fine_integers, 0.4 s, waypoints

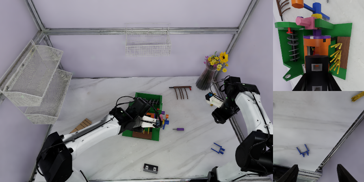R 285 -388 176, 8 -15 -98, 53 -83 17, 64. L 284 19 164, 47 -32 -82, -83 15 -53, 35. Camera -116 60 878, 64 -2 -77, -2 -100 0
28460,-38848,17598,28518,8320,549,6408,28389,1889,16353,-17429,22360,-8389,3512

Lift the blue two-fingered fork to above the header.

25436,-40654,14734,28823,10555,1086,6550,29408,1278,15891,-17197,22310,-8863,0
